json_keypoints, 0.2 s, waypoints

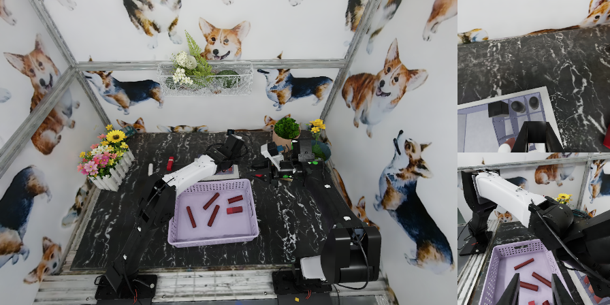R 285 -128 292, 8 98 -16, 99 -9 -5, 32. L 501 -66 130, 76 -11 -64, -15 -99 -2, 16. Camera -129 -44 889, 64 -2 -77, -3 -100 0
{"right": {"points": [276.1, -246.4, 310.6, 259.4, -125.9, 293.2, 311.3, -130.5, 290.4]}, "left": {"points": [409.3, -53.0, 207.2, 497.8, -83.5, 130.1, 503.3, -48.1, 130.7]}}

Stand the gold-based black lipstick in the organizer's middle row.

{"right": {"points": [276.1, -246.4, 310.6, 259.5, -126.0, 293.2, 311.2, -130.5, 290.4]}, "left": {"points": [411.1, -53.8, 207.8, 502.8, -78.6, 133.8, 505.8, -58.8, 133.7]}}
